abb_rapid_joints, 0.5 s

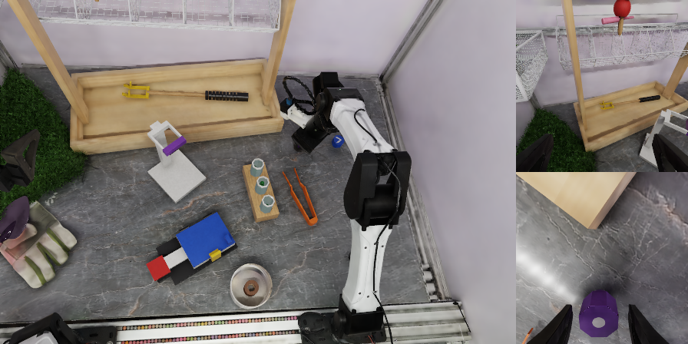R joints 3 136 114 -60 -8 -44, 493 -264 29, 14 14 -98, 71 -71 0, 53. L joints 25 53 53 -11 39 8, 326 333 346, 95 -25 -17, -25 -97 -1, 90. Camera 5 -6 865, 42 -13 -90, -6 -99 11
T_ROB_R: MoveAbsJ [2.8,135.8,114.2,-60.1,-8.1,-43.7], vmax, fine, tool0;
T_ROB_R: g_MoveTo 53.2;
T_ROB_L: MoveAbsJ [24.9,53.2,52.7,-11.3,38.7,8.3], vmax, fine, tool0;
T_ROB_L: g_MoveTo 89.7;

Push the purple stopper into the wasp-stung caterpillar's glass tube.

T_ROB_R: MoveAbsJ [3.2,136.3,114.9,-60.0,-8.1,-43.8], vmax, fine, tool0;
T_ROB_R: g_MoveTo 23.3;
T_ROB_L: g_MoveTo 90.3;
